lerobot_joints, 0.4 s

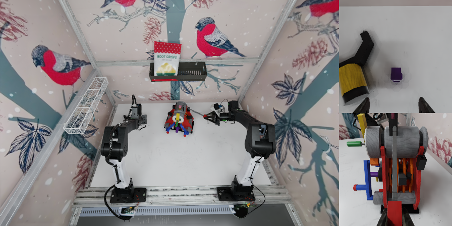R joints -6 112 80 -31 -71 -62, 436 -190 176, 24 93 -29, 97 -26 -1, 14. L joints -5 112 70 -3 -4 -2, 512 286 81, 69 3 -72, 2 -100 -3, 55. Camera -124 54 897, 64 1 -77, -1 -100 -2
{"right_j1.pos": -5.6, "right_j2.pos": 112.1, "right_j3.pos": 80.2, "right_j4.pos": -30.7, "right_j5.pos": -71.1, "right_j6.pos": -61.6, "right_grip.pos": 15, "left_j1.pos": -4.6, "left_j2.pos": 112.2, "left_j3.pos": 69.6, "left_j4.pos": -2.8, "left_j5.pos": -3.9, "left_j6.pos": -2.1, "left_grip.pos": 59}

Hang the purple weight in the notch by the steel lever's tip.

{"right_j1.pos": -5.6, "right_j2.pos": 112.1, "right_j3.pos": 80.2, "right_j4.pos": -30.7, "right_j5.pos": -71.1, "right_j6.pos": -61.6, "right_grip.pos": 1, "left_j1.pos": -4.2, "left_j2.pos": 111.7, "left_j3.pos": 70.8, "left_j4.pos": -2.8, "left_j5.pos": -1.7, "left_j6.pos": -2.4, "left_grip.pos": 60}
